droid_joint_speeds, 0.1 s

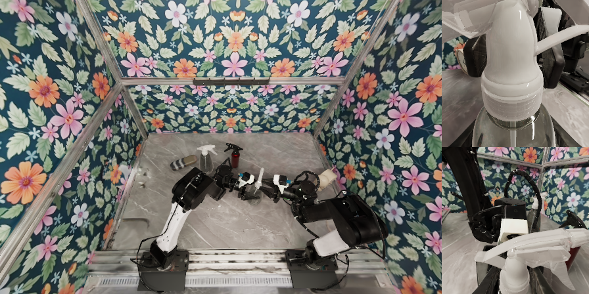R joints 11 90 14 77 -58 -3, 268 -107 178, 36 93 1, 93 -36 9, 30. L joints -39 132 61 69 68 2, 269 -109 108, -30 -95 -3, -95 30 -1, 64. Camera -113 69 903, 64 0 -77, -1 -100 0

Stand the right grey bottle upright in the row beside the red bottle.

[0.00, 0.00, 0.00, 0.00, 0.00, 0.00, 0.78, -0.01, -0.03, -0.11, 0.12, -0.14, -0.09, 0.41]
